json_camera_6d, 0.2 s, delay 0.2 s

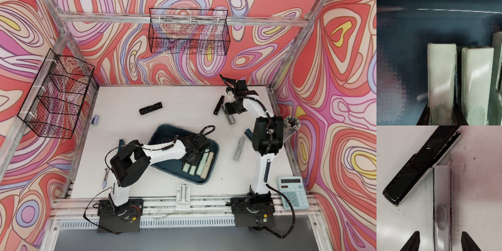R 242 -83 1132, -12 20 97, 96 -23 17, 44. L 9 172 1010, 6 32 95, 92 35 -17, 25. Camera 980, 3 -52 -85
{"right": {"position": [0.242, -0.083, 1.132], "rotation": [-0.256, -0.953, 0.164, 0.959, -0.228, 0.169], "gripper": 0.044}, "left": {"position": [0.009, 0.172, 1.010], "rotation": [0.382, -0.883, 0.274, 0.922, 0.345, -0.173], "gripper": 0.025}}

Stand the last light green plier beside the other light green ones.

{"right": {"position": [0.238, -0.072, 1.177], "rotation": [-0.254, -0.954, 0.160, 0.960, -0.229, 0.162], "gripper": 0.044}, "left": {"position": [0.013, 0.174, 1.016], "rotation": [0.369, -0.889, 0.270, 0.928, 0.336, -0.163], "gripper": 0.038}}
